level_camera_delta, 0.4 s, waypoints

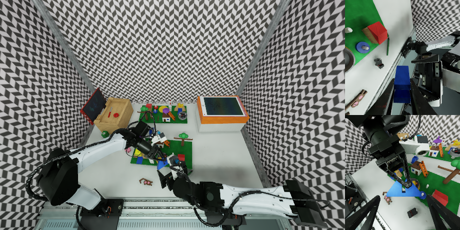R -31 619 193, -59 40 71, 80 18 57, 90. L -53 634 234, 79 48 -37, 39 -87 -30, 26. Camera 795, -1 77 64, 100 1 0

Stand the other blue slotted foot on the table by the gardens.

R555503477491502481501 L516489518496499508488
